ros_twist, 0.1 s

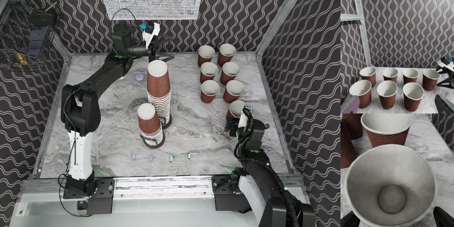R 271 -349 77, 83 -15 -54, -15 -99 5, 89. L 492 -41 301, 5 -100 -1, -100 -5 2, 89. Camera -46 -25 830, 43 -1 -90, -2 -100 0

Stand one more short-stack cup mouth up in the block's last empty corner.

right_twist: {linear: {x: -0.100, y: 0.014, z: 0.145}, angular: {x: -0.08, y: -0.11, z: -0.27}}
right_gripper: {position: 0.090}
left_twist: {linear: {x: 0.000, y: 0.000, z: 0.000}, angular: {x: 0.00, y: 0.00, z: 0.00}}
left_gripper: {position: 0.090}
